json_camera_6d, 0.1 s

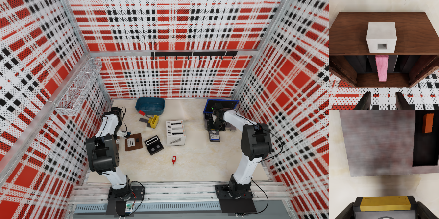R 355 147 975, 2 51 86, 100 6 -6, 70. L -360 186 863, -50 61 62, 14 76 -64, 29. Camera 896, 0 -65 -76
{"right": {"position": [0.355, 0.147, 0.975], "rotation": [0.083, -0.859, 0.505, 0.996, 0.060, -0.062], "gripper": 0.070}, "left": {"position": [-0.360, 0.186, 0.863], "rotation": [0.855, 0.232, 0.463, 0.137, 0.760, -0.635], "gripper": 0.029}}

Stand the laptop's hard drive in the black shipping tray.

{"right": {"position": [0.321, 0.147, 0.946], "rotation": [0.087, -0.839, 0.538, 0.992, 0.125, 0.035], "gripper": 0.029}, "left": {"position": [-0.318, 0.180, 0.863], "rotation": [0.887, 0.212, 0.411, 0.050, 0.840, -0.540], "gripper": 0.037}}
